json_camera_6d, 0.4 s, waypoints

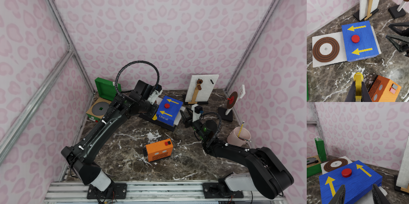R 180 49 813, -49 -69 53, 87 -33 36, 42. L 3 30 719, 41 10 90, 78 48 -41, 8. Camera 887, 0 -64 -77
{"right": {"position": [0.180, 0.049, 0.813], "rotation": [0.075, -0.640, -0.764, 0.871, -0.332, 0.364], "gripper": 0.042}, "left": {"position": [0.003, 0.030, 0.719], "rotation": [0.476, -0.871, -0.126, 0.776, 0.483, -0.406], "gripper": 0.008}}

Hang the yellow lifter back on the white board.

{"right": {"position": [0.066, 0.089, 0.762], "rotation": [0.077, -0.587, -0.806, 0.681, -0.559, 0.472], "gripper": 0.042}, "left": {"position": [0.003, 0.030, 0.719], "rotation": [0.476, -0.870, -0.127, 0.776, 0.483, -0.406], "gripper": 0.000}}
